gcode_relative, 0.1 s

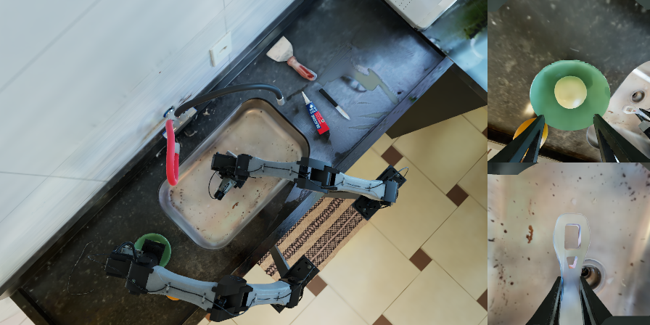R 427 128 62, 1 36 -93, 98 18 8, 27. L 420 486 254, 12 7 -99, 45 -89 -1, 71. Camera 350 117 1409, 6 -6 -100, -71 -71 0

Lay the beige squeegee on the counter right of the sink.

T1 G91 G1 X-0.7 Y-1.0 Z5.9 A-0.2 B0.2 C0.0 S0.0
T2 G91 G1 X-1.4 Y-0.4 Z6.3 A0.0 B0.1 C0.0 S69.5
